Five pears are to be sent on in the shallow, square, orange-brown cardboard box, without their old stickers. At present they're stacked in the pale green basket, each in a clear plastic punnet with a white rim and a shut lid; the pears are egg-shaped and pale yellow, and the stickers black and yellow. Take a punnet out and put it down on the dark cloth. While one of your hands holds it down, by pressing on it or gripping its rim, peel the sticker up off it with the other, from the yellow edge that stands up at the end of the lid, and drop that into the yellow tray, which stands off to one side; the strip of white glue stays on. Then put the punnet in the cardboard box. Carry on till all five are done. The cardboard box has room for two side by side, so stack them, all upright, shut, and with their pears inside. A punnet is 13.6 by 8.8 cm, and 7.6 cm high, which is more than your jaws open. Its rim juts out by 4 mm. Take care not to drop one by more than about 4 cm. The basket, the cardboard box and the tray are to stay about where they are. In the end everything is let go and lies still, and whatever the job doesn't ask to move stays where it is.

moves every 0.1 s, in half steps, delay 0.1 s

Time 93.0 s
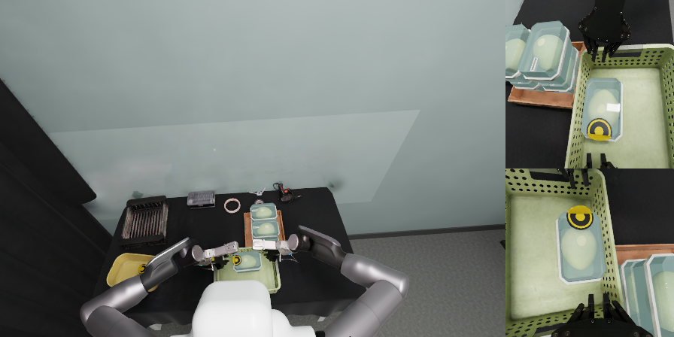C549 R503793374447582522506477597011e600716313 L460793371549581532522524405010e367728299

R503502500 L496502501
hold
hold
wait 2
R501514502501502502500 L500512500
R503526500 L503524500
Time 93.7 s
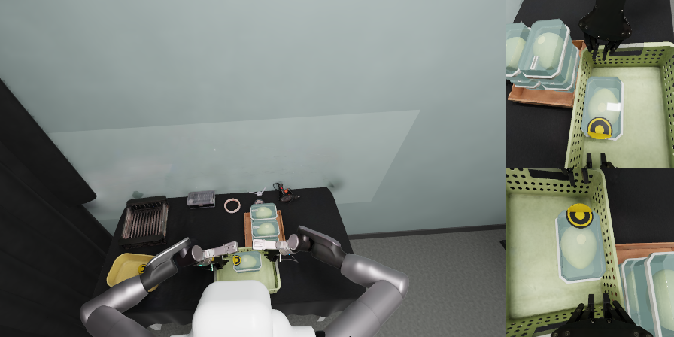C549 R503793375447582523506477597011e600716313 L459793371548582532523524406010e367728299

R505548496 L507548500499502498500
R502564499 L510564500
R496568495 L510570497
R491564494 L516564498
R482544496 L523544497
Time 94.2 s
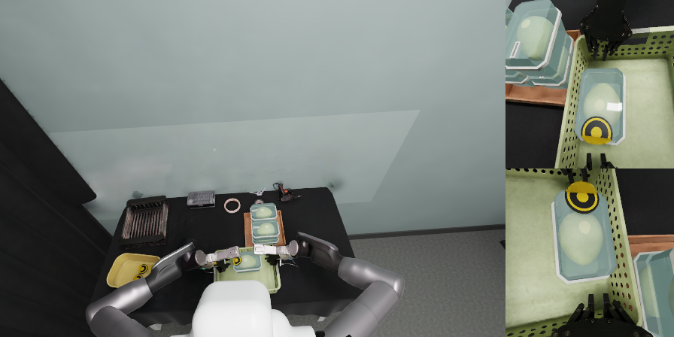C549 R504806375447582524507476597011e598721314 L461806372549581532522524405010e369733300

R474528495 L527528499
R472510496 L528510501
R476502495 L524504499
R484484499 L516484501
R488466497 L512466499
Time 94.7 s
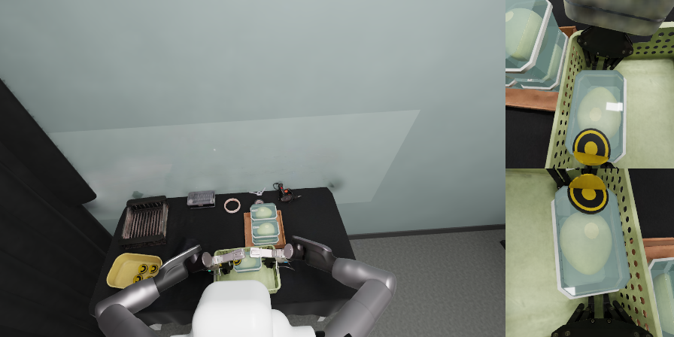C549 R500812374449583523508477597011e595724316 L465812371547582531523523405010e373736302

R487454500 L511454502
R488452501 L512450503
R488466501 L512466503
R490482500 L512482503
R488490497 L512490499
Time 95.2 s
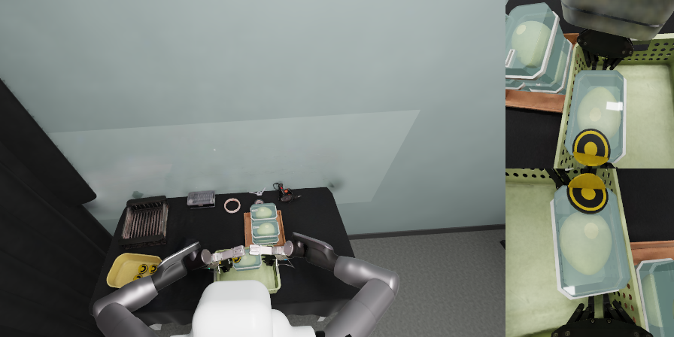C549 R500805374449583524508477597011e597721316 L465805372547582531523523405010e372734303

R488490497 L512490499
R488490497 L512490499
R488490497 L512490499
R490492497 L510492500
R490494497 L509492498
R490494497 L510494497
R490494497 L510494497
R490494497 L509494498
R490494497 L509494498
R490494497 L510494497
R490494497 L509494498
R490494497 L509494498
R490494497 L509494498
R490482497 L509482498
R490470497 L509470498
R492440499 L510440500
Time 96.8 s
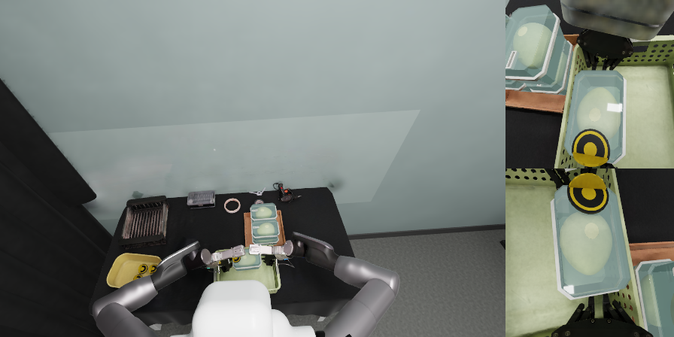C549 R500803374449583524508477597011e597720316 L465803372547582531523523405010e372733303

R492418499 L510418500
R474418512 L495418514
R459432519502500503500 L479432521
R427458533 L446460538502504499500
R404478545 L424480552
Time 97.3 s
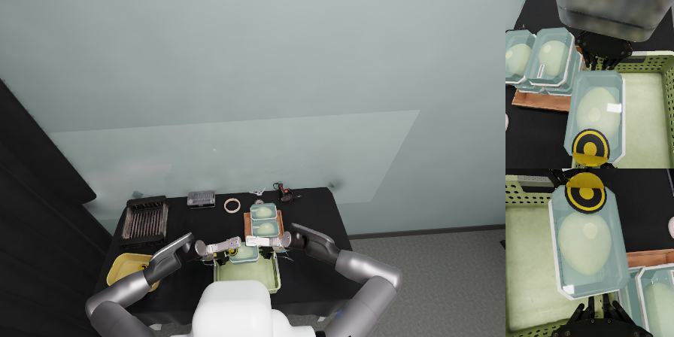C549 R494788378449583524509477597010e593717320 L459787375549582530521523405010e368726303

R384488553502498503500 L402492562
R378490558 L396496564
R376490559500500503500 L394498568500502500500
R376490559e383518551 L395498567
R378498558e377518540 L395502567
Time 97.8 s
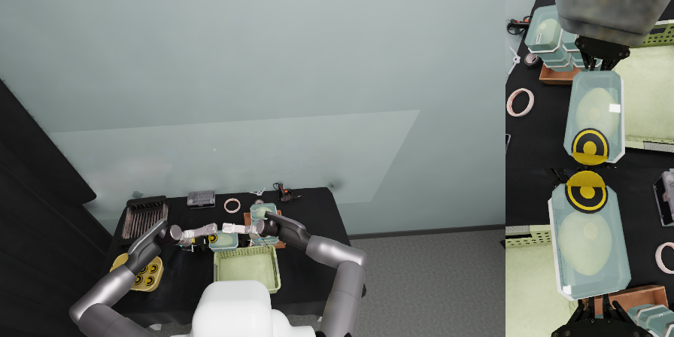C549 R468787394450583525510477597010e569721334 L432787392549582530519523405010e365720300

R378506558501500504500 L396510564502502499500
R392534550 L408540557
R404558543501500502500 L420564551
R435584524 L453586531
R457594510 L474596515
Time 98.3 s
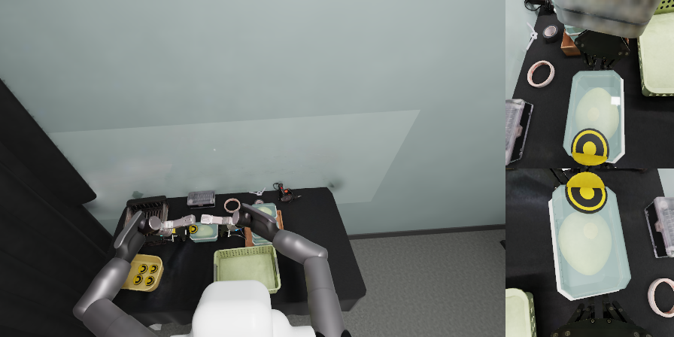C549 R444798407448581527511475596010e542725339 L409798405549582531519524405010e367722304

R479578499 L495582504
R487558492 L504562499
R491536494 L507540500
R491528494 L509528498
R496512495 L497514500
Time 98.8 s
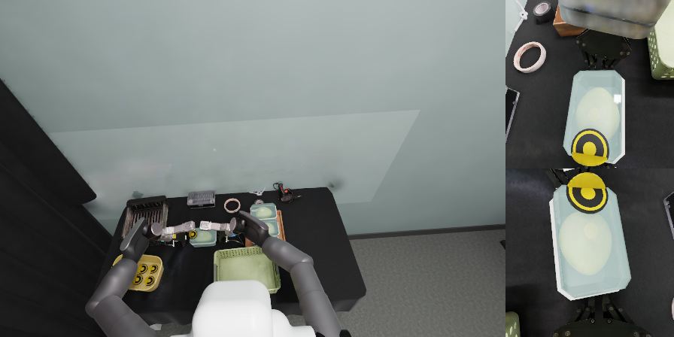C549 R443812408449582526512476596010e531731336 L408811406549582530519524405010e371727307

R504502495 L489504498
R513498498 L479494499496494498512
R522498503 L472486499494484495512
R525488506498508501526 L474472505489466488508
R524478505495514504526 L481466502484454485500
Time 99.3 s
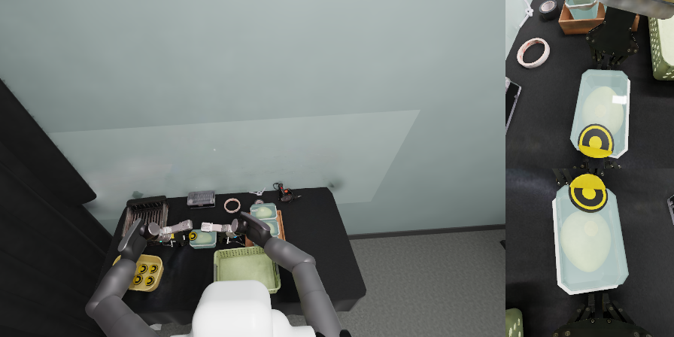C549 R444812406448581526511477597015e534731336 L405810406550581531527519406021e371727306

R516464505492520506516 L487460500482446483500e483504471
R509454506490526507500 L486458498481442482500e483506468
R498448504490530510500 L490460497481442479500
R491448502488532511500 L492464496480442480500
R479466499489528508500 L497472492480442480500
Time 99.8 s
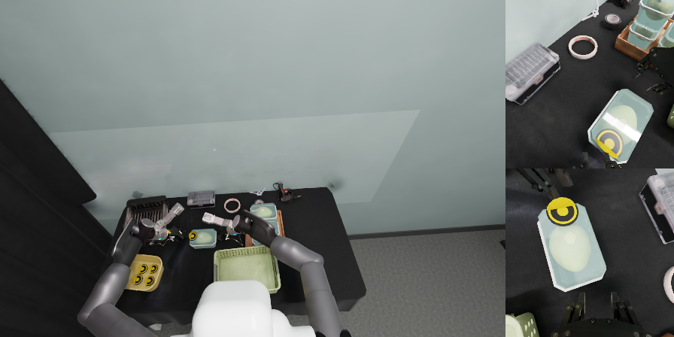C549 R445799407448580531537488592035e539732336 L403798406545578543575492435021e367728300

R466480498490522507500 L502478489480442480500
R448494494490520507500 L509490483480442480500
R442504496490520507500 L515496481480442480500
R445508494492518506500 L521504479480448480500
R456510495492514503500 L521506479482454483500
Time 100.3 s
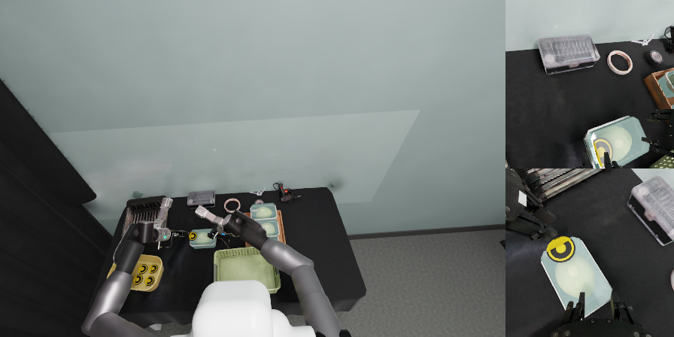C549 R433796407449578536554497584035e531733335 L405794404534579551594469486021e369735295

R472510496494510502500 L516506485488470487500e504514489
R487506502497506500500 L512506489493482490500e488486494
R503504508 L490508493497490502500
R513504510505500494500 L495504496
R508504507e500508497 L496506495
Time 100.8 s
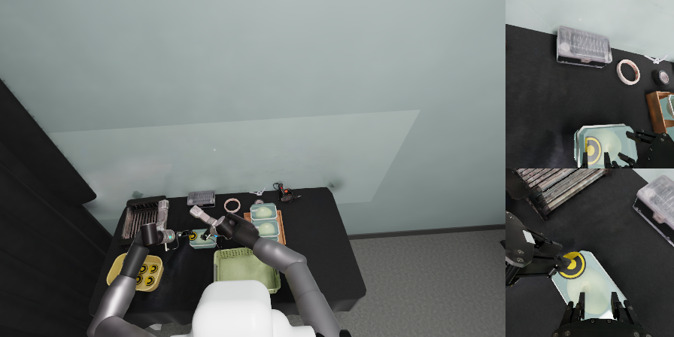C549 R428797406449578535558501582035e526729335 L409794402532579552592461503021e370740293

R505504504e499510496 L494508495
R504506499 L494508495
R504506499 L495506496
R506504501 L496504498
R504502502 L498504497
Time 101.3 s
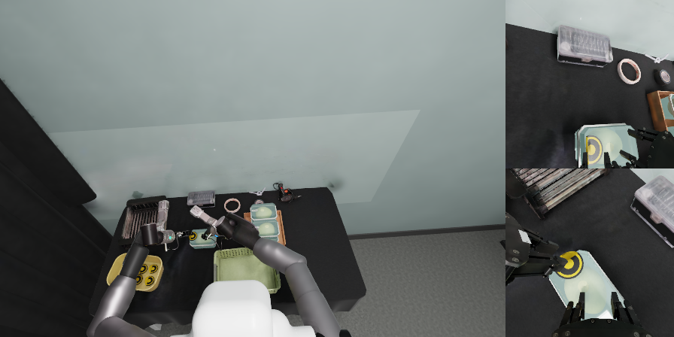C549 R428797406449578536558500582035e526730335 L408794402531580552592462503021e370740293

L499502498
hold
hold
hold
R502506499 L502508503
R500512497501496502500 L504516509497502500500
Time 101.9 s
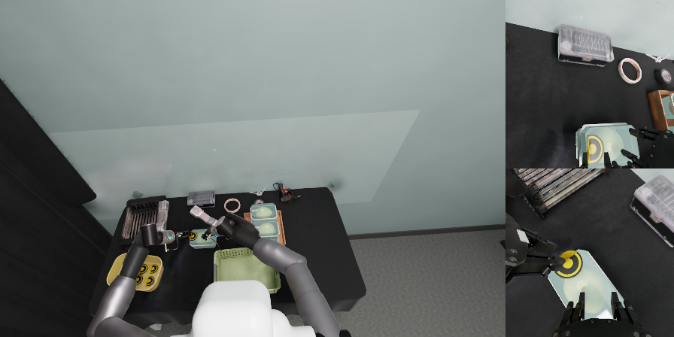C549 R428797406449579536558500582035e526730335 L408795401531580552593463503021e370740293

R502518496502494503500 L510522513
R508522497502494503500 L512522516e502490516
R506522495502494503500 L512520513e497486512
R504518495502494503500 L506516511501502502500
R502512496 L500508507501502502478
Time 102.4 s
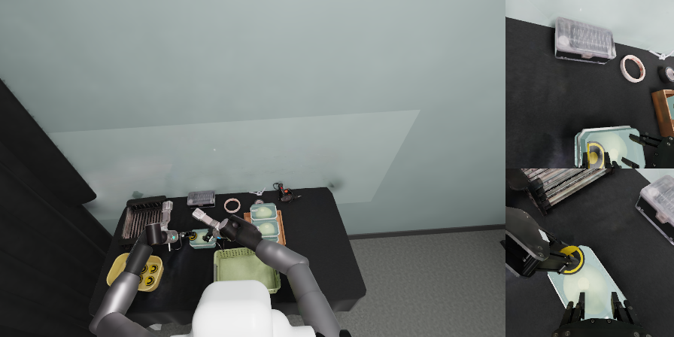C549 R428801406444575535553500585035e528732335 L410801404531581550593463502021e371739296

R505510496 L502502503500500500478
R505510496 L502498503502500499489
R505510496
R505510496
R505510496
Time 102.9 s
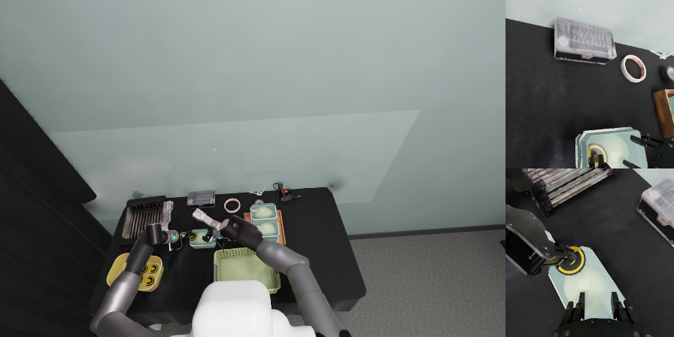C549 R428801406444575535553500585035e528732335 L410802404531580550593463502002e372739297

R505510496 L504486505
R505510496 L508472507
R505510496 L510462507
R505510496 L514454512e491478512
R505498496 L506468508e490476510
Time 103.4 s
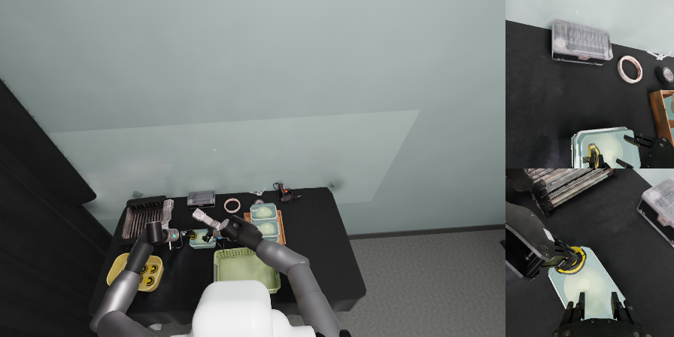C549 R428801406444575535553500585035e529732335 L413797405532580550592461502002e372738298

R505486496 L496478505
R504488499 L497494500
R501490504
R498492504
R498492504
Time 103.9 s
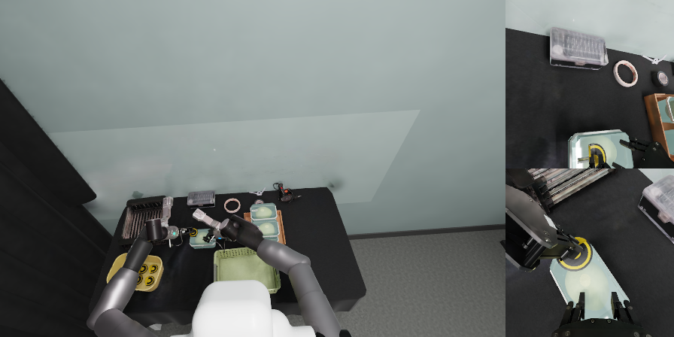C549 R429800405445576534552500585035e529732335 L412794406532580551592462502002e370735299

R498492504
R498494501
hold
hold
hold
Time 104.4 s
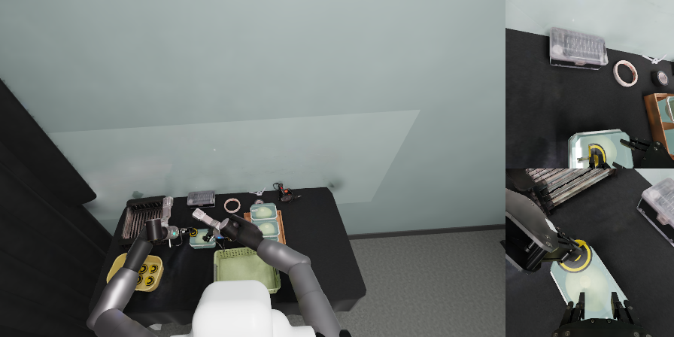C549 R429799405444576534553500585035e530731336 L412794406532580551593462502002e369735297

hold
R501496502 L487500492
R501490502 L475498487
R508486501502494496465 L439502466
R516486501505490494465 L415500451
R525496503510484490479 L387502438
R531506501510480490500 L381502432e452436431
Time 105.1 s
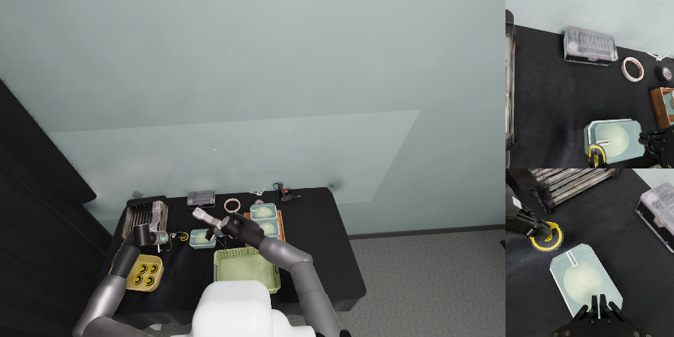C549 R432797405445577533547496588000e533729337 L397793396533580551592462500002e363728288

R541510501512476486500 L374504430e459430433
R548510504515472484500 L370506428
R545510503513472485500 L370506428
R545510503512476486500 L373506428
R535508503512480489500 L373506428
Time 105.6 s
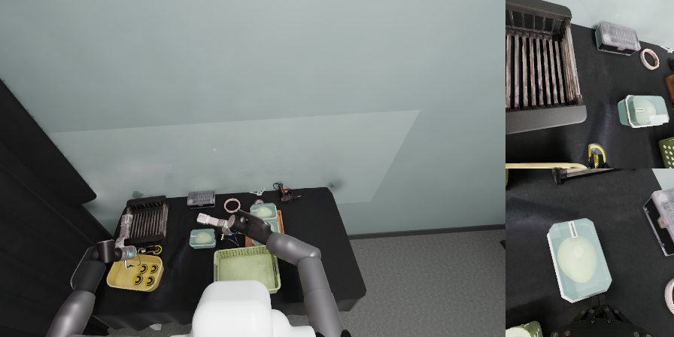C549 R441799406447580529526482595000e539724339 L369793381533579551592462500002e355715274

R528506501508484491500 L373506428
R519506498505488494500 L374510430
R512504499504492495500 L381514432
R504502499 L408544449
L436570466
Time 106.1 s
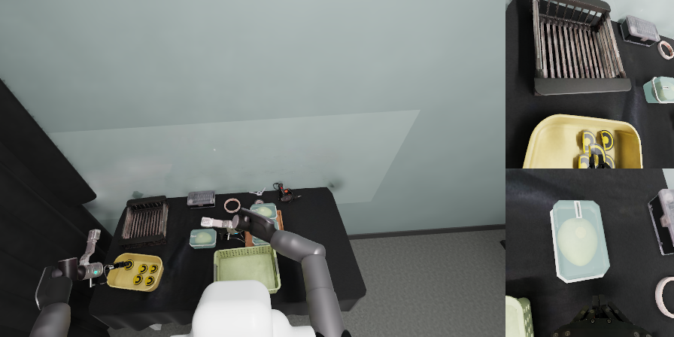C549 R447800406449581529514475596000e542721340 L337796364531580551593463501002e354709269

L475566481
L491550492
L499522498500500500535
L500508497499500498535
L499500498500500500526
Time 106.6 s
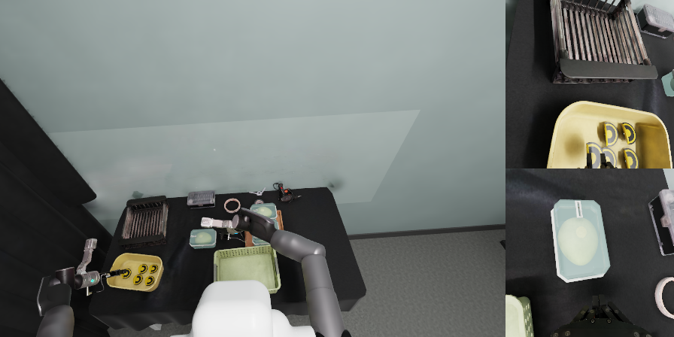C549 R447800406449581528514475596000e542721340 L334806361532580550593462501019e355714271

L498500501500498500507
hold
hold
hold
L500486500502508503500
L500472500504514505500
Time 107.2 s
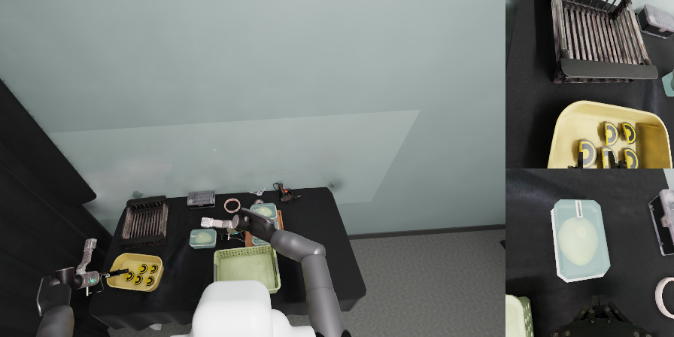C549 R447800406449581528514475596000e542721340 L334805361532581550593463500035e355713271

L509446508511528512464
L519430515516542515464
L551442534518548517478
L576460553521548517500
L605482566519550515500
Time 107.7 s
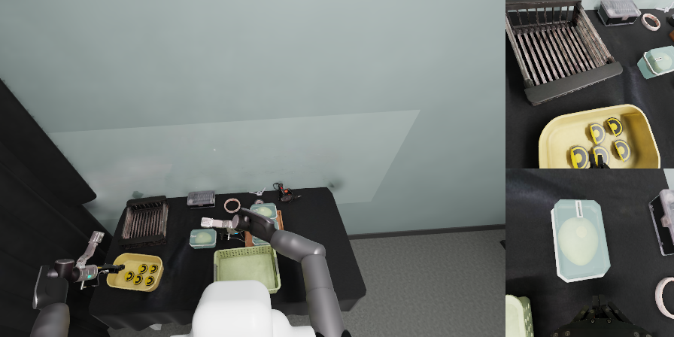C549 R447800406449581528514475596000e542721340 L340794365537580547592476467000e354710270

L617494572519548515500
L627498577521550514500
L624498577519550515500
L627498577518550514500
L625498576518550514500
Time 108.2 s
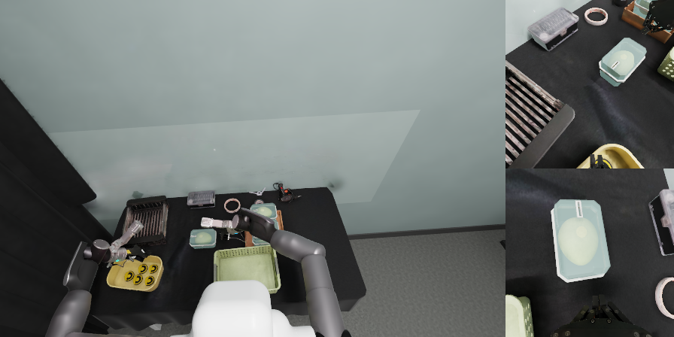C549 R447800406449581528514475596000e542721340 L371794384545580540566501425000e357718280

L625498576518550514500
L625498576519550515500
L607512572518548514500
L590526565517544512500
L558528546510530510500
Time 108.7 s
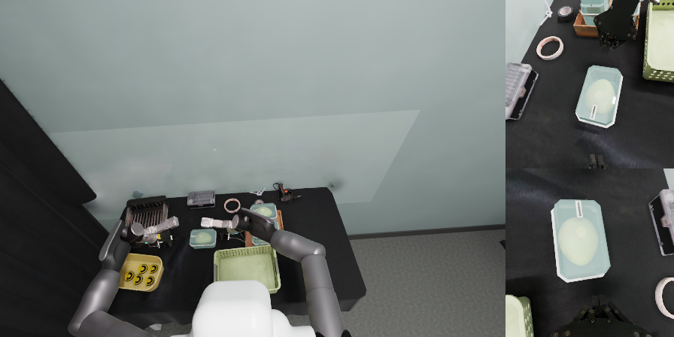C549 R447800406449581528514475596000e542721340 L399798402550581532526522406000e365726296

L537520529506518505500
L512508516502508503500
L504502505
hold
hold
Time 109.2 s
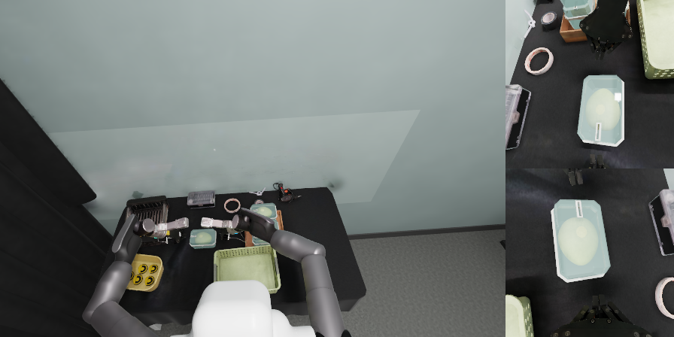C549 R447800406449581528514475596000e541722340 L403800405550581530517524405000e370729303

hold
R500514500 L500514500
R498528501 L500528500
R494552499 L504550499500498500500
R490566497498498501500 L508564497
R481554495 L518554494
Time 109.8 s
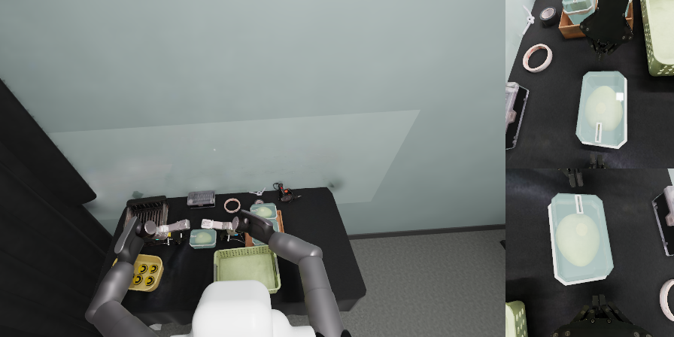C549 R446806407448581529513475596000e538724339 L404806406550581531518525405000e371730304

R476536495 L525536496
R473516498 L527516499
R478508497 L524508499
R484488495 L520488500
R487474492 L517472499
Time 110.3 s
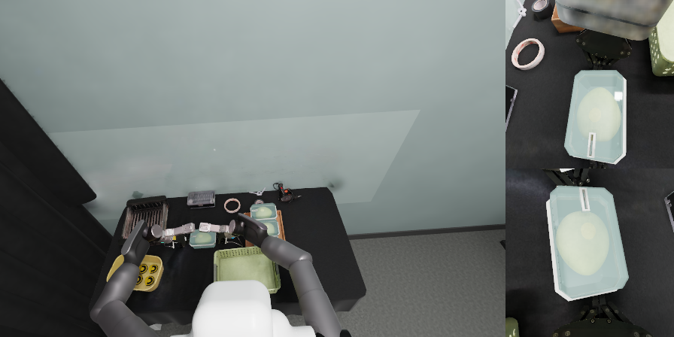C549 R442813407450582528513475596000e531726338 L407813405548582531519524405000e372732304

R486436495 L514438502
R488408497 L514408505
R487378500e541458517 L514378509505502496500
R490364500e539454515 L518364507505502496500
R508362504501498504500 L535362513
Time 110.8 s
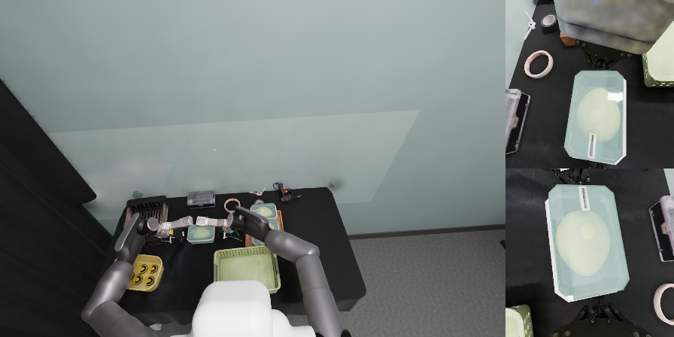C549 R442795407451583528513475596000e538720340 L407795404548582530519523405000e369727304

R528368511 L556368520
R565398523 L590398529506504498500
R590424532 L616424537
R611460536 L636458537
R616482537 L639478537e556490568
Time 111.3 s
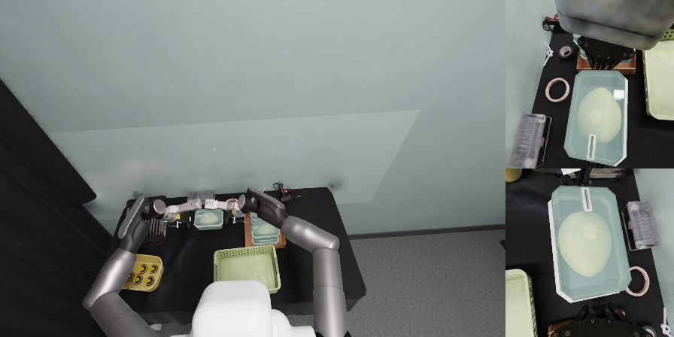C549 R462770413450582528513475596000e555708342 L427770412548582532520525405000e374720312

R619496535 L641492536500504497500e565490566
R617496534500498503500 L638494536
R618496536e555506480 L641494536
R619496538e547508482 L641496536
R616498537 L639496535502502499500
